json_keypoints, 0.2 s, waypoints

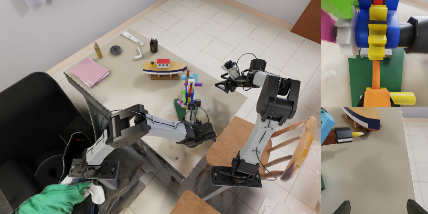R 467 -277 86, 45 71 -54, 84 -54 -1, 70. L 252 -105 60, 86 -1 -51, 0 -100 2, 18. Camera -189 0 857, 53 3 -85, 5 -100 -1
{"right": {"points": [413.4, -362.3, 150.3, 429.3, -252.3, 86.5, 505.1, -300.7, 85.3]}, "left": {"points": [148.6, -104.8, 120.9, 252.0, -124.2, 60.1, 251.9, -86.7, 59.6]}}

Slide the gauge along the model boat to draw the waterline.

{"right": {"points": [413.3, -362.1, 150.4, 428.9, -252.0, 86.6, 505.0, -300.6, 85.2]}, "left": {"points": [158.3, -94.2, 118.3, 263.5, -98.5, 59.8, 262.4, -78.5, 59.8]}}
